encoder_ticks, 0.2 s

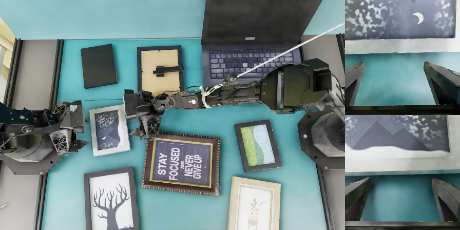R joints -9 43 -7 56 17 -68, 62 168 14, -11 71 -70, 99 14 0, 65. L joints 18 -37 85 -11 17 20, 33 311 27, 7 -42 -90, -99 -14 -1, 65. Camera -161 32 830, 29 0 -96, -2 -100 0
1943,2541,1966,2687,2236,1278,65,2248,1627,3014,1919,2239,2273,65

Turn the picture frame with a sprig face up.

1937,2497,1994,2679,2249,1288,65,2283,1506,2987,1936,2388,2264,65
